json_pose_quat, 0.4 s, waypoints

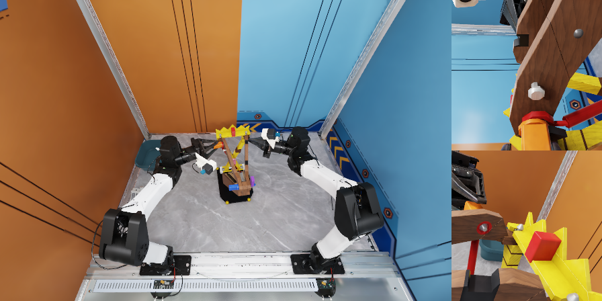R 402 -50 308, 31 95 0, 89 -29 34, 0. L 374 99 314, 45 -89 -3, -2 2 -100, 26. Camera -129 51 876, 64 1 -76, 0 -100 -1
{"right": {"position": [0.402, -0.050, 0.308], "rotation": [0.309, -0.492, -0.509, -0.636], "gripper": 0.000}, "left": {"position": [0.374, 0.099, 0.314], "rotation": [0.156, -0.167, 0.699, -0.678], "gripper": 0.026}}

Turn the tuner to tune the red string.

{"right": {"position": [0.402, -0.050, 0.309]}, "left": {"position": [0.369, 0.096, 0.312], "rotation": [0.114, -0.126, 0.712, -0.681]}}
